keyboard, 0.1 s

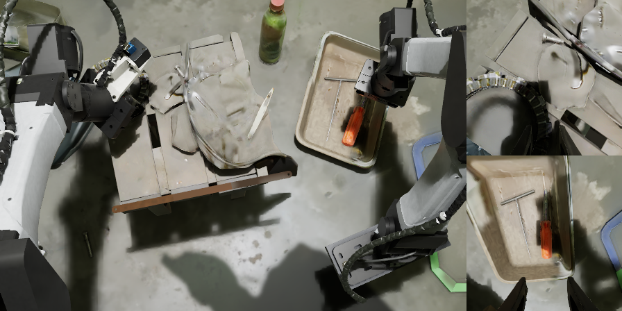R 302 864 372, 10 98 17, 91 -2 -41, 42. L -175 708 284, 37 87 33, 73 -5 -68, 29. Camera 1054, 0 97 26, 100 0 0

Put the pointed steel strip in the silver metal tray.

R> r10 w2 L> r2
